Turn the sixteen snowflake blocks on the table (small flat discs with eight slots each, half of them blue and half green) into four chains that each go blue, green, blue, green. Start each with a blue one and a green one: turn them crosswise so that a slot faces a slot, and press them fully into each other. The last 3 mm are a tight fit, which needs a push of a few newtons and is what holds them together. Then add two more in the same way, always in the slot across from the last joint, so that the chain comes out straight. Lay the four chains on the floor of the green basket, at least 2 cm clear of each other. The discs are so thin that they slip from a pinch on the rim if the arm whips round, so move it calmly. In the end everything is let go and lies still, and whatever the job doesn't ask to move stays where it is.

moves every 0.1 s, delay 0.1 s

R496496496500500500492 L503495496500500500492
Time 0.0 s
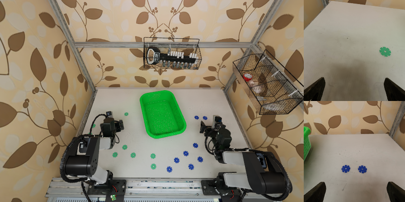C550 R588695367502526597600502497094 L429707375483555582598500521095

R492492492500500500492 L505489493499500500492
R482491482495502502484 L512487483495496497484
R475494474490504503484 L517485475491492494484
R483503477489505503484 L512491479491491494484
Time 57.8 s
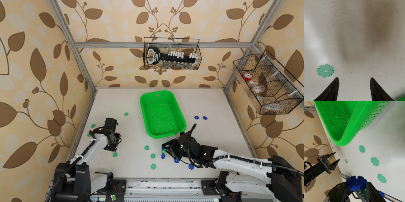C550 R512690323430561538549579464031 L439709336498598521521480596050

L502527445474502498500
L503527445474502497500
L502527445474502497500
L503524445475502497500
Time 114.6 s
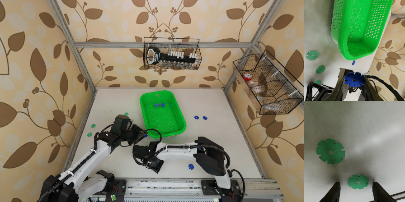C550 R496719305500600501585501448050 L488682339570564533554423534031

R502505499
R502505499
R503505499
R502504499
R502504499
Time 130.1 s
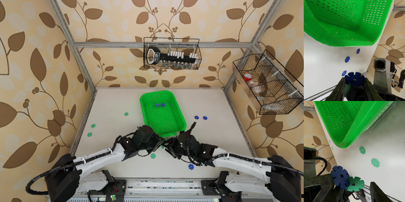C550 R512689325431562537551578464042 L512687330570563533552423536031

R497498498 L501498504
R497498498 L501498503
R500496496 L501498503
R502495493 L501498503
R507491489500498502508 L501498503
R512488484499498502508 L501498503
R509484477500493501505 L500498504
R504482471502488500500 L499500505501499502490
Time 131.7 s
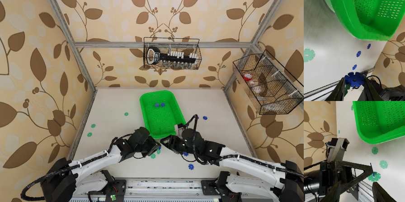C550 R510675323424555536559581501049 L505691325569569524558428539031

R492526460496467487500 L462486514510495496490
R495528459494468487500 L460489512509496497490
R496529459493469486500 L459490511509497498490
R497529460493469486500 L456490511509497498490
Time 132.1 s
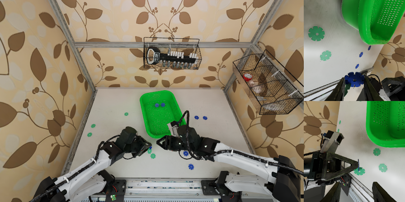C550 R506676323423557528563575521049 L492691325570567526555427540031

R500528459491474488500 L469490510509498499490
R501528459490474488500 L469493507509500500490
R501528459490473488500 L465494506509500500490
R499528461491471487500 L455495508509498500490
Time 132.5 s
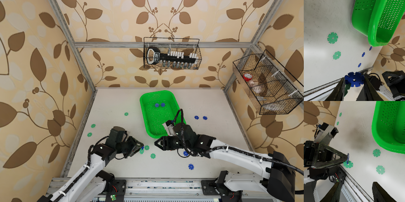C550 R503678323423560522564569534049 L481690324571565527553426540031

R502527460489475489500 L467494506510500501490
R503527459489474489500 L469495503509502502490
R503527458489473488500 L466494502510503502490
R501527460490472488500 L456493506510501502490
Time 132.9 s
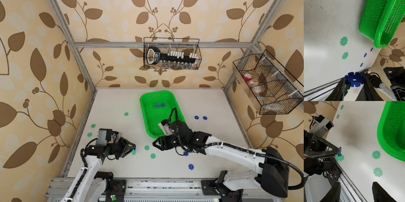C550 R501679324425564516563562547049 L470691323571564529551425541031

R501529459491469487500 L454492505511503503490
R502530459492467486500 L454492502512505504490
R504528458490471487500 L467493501512506505490
R505527457490470487500 L473494499511507506490
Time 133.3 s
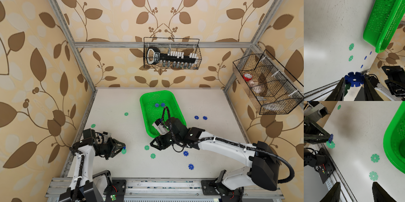C550 R498682325428568510558553562049 L455691324572562532547423544031

R506528457490468486500 L475495498510507507490
R504529459491466485500 L476496501508503506490
R505531458492464484500 L483498502507503507490
R508531457491464484500 L491498501506503507490
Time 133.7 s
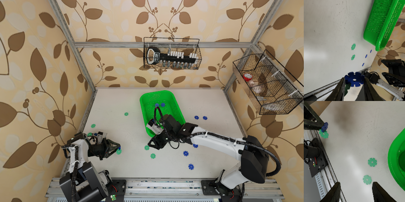C550 R495685327433574504549540577049 L450691323574560532548421538031

R509529456491464484500 L491498502504501507490
R509529456491464484500 L490499504504500507490
R510529455491465483500 L489499504503499506490
R512530455491465482500 L491500504502500506490
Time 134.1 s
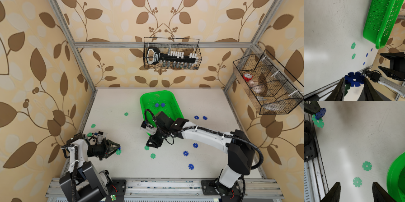C550 R492689329440580499532526591050 L450690323574560532550420534031

R514530456491466482500 L492502502501499505490
R514530455491466481500 L495503500500500504490
R515529453491466481500 L496503500
R516529453491467481500 L498503500
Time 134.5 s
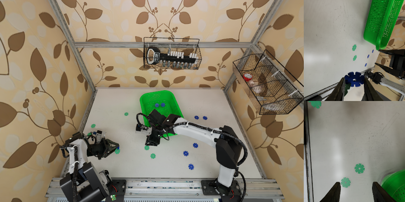C550 R489693333450586496511511599050 L448689324572562533552421533031

R517529453490467480500 L498502501
R518529455490468480500
R519529455490468480500
R521529454490469479500
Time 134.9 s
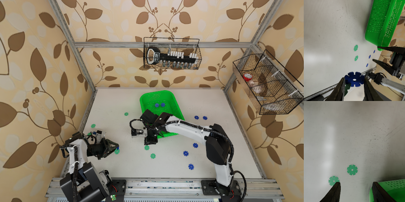C550 R487697335460591497488498599050 L448690324571563533554422533031

R521528454490469479500
R520528455491469479500
R522529455491469478500
R523529456491469478500
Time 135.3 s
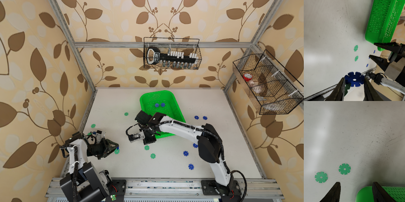C550 R485701337470595501465488593050 L448690324571563533554422533031

R524530456491470477500
R524530457491470477500
R524530458491470477500
R524532459491470477500
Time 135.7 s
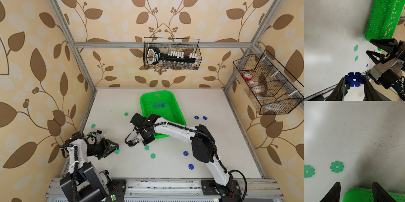C550 R484704340479597508443481580050 L448690324571563533554422533031

R526533460490472477500
R527530458487478479500
R527529457484484481500
R526527457482488483500
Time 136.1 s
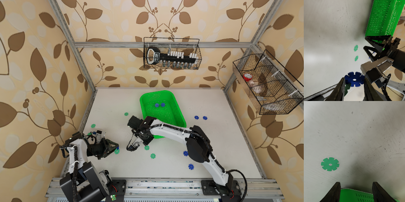C550 R484709343486598515427480565050 L448690324571563533554422533031

R525527456481491485500
R525527456481492485500
R525528457481493486500
R526530457480494485500
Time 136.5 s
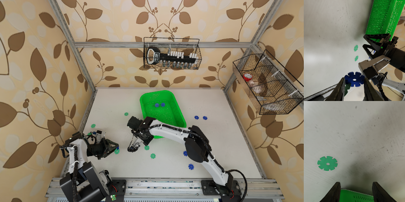C550 R484710344487598517423480561050 L448690324571563533554422533031

R527531456480494485500
R528531454479494484500
R528528453479495485500
R528526452479495485500
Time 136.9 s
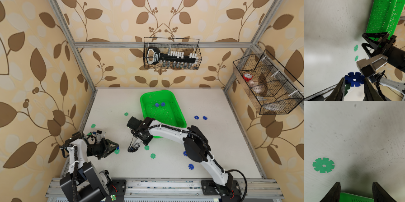C550 R483711345487598518422479559050 L448690324571563533554422533031

R528525452479496485500
R528525451479496485500
R529525451478496485500
R530524455479497485500
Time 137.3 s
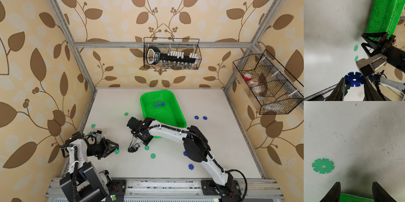C550 R484713345488598517421480559050 L448690324571563533554422533031

R526517458481497487500
R521508464484498490500
R518501472487498492500
R516499480490499494500
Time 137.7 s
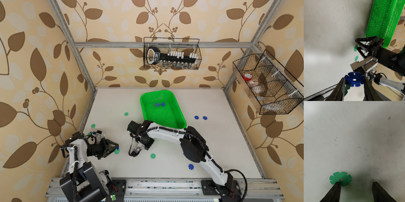C550 R486718338494600507419491558050 L448690324571563533554422533031

R515499487493500494500
R512498492496500495500
R510498496498500496500
R506498499
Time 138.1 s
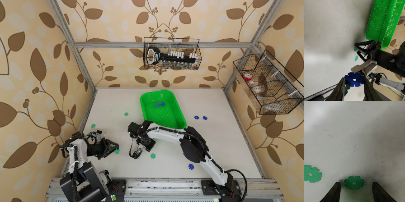C550 R489718334498600500418499558050 L448690324571563533554422533031

R503498501
R500498502
R500498503
R499498503
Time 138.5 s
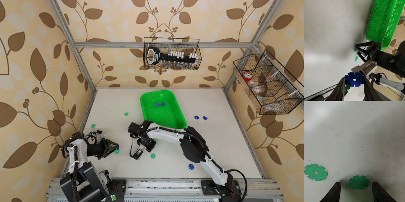C550 R491718333500600499418501558050 L448690324571563533554422533031

R499498503
R499498502
R499498503
R499498502
R499498502
R498498502
R497497504501500501513
R495496505501500501513
R492497506501500501507
R491499506
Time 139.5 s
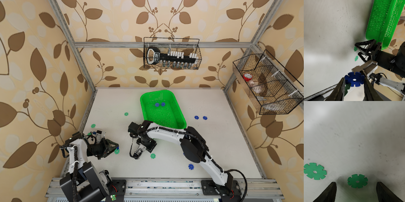C550 R490717334499600500418499558062 L448690324571563533554422533031

R494506505
R499511502498500497500
R503513500498500496500
R504511499498500497500
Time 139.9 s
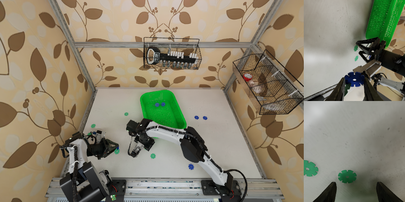C550 R487715336497600501418497557062 L448690324571563533554422533031

R502509500
R502509500
R502509500
R502508500
R501506500
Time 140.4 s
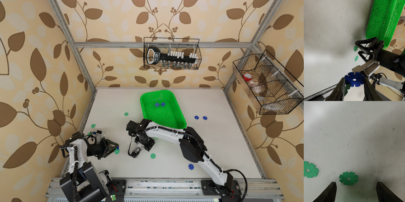C550 R487716335498600501418498557062 L448690324571563533554422533031

R501503500
hold
hold
hold
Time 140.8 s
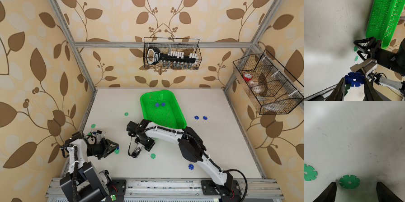C550 R488718335499600500418500557062 L448690324571563533554422533031

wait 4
R500496500506503500492
R501493499512506500492
R504492499519509499484
R504488498524511500484
R501490499526512501484
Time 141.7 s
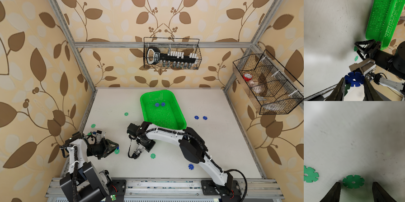C550 R490718334503599511421496562042 L448690324571563533554422533031

R499493501526512503484
R497494504520510504484
R496494506514507504484
R493494507509505505485
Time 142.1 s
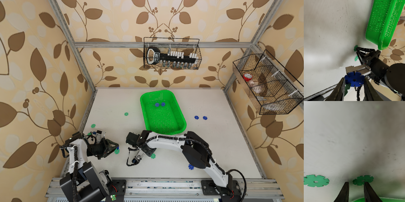C550 R492718333506596527425487565021 L448690324571563533554422533031

R494495506506503504489
R496495504505502503500
R498495502504502502500
R498495501503501502500
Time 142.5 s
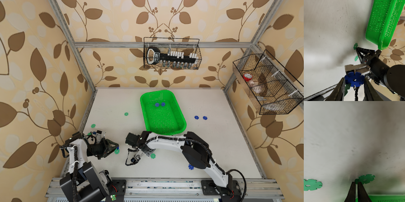C550 R491718334505595531427482567005 L448690324571563533554422533031

R498494500
R498494500
R498495500
R498495499
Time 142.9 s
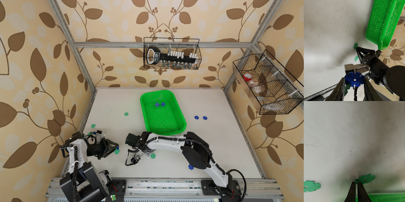C550 R491718334505595532428481567005 L448690324571563533554422533031

R499497499
hold
hold
hold
